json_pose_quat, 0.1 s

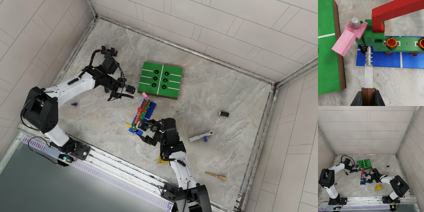R 218 -4 103, 2 87 -50, -100 2 0, 63. L 348 119 99, 6 -68 -73, -100 -2 -6, 15. Camera 128 -128 1012, 24 10 -97, 40 -92 0
{"right": {"position": [0.218, -0.004, 0.103], "rotation": [0.360, -0.605, 0.618, 0.350], "gripper": 0.063}, "left": {"position": [0.348, 0.119, 0.099], "rotation": [0.235, 0.657, -0.658, 0.284], "gripper": 0.015}}

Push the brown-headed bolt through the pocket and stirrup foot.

{"right": {"position": [0.217, -0.005, 0.102], "rotation": [0.357, -0.601, 0.622, 0.352], "gripper": 0.064}, "left": {"position": [0.337, 0.116, 0.093], "rotation": [0.270, 0.664, -0.644, 0.265], "gripper": 0.000}}
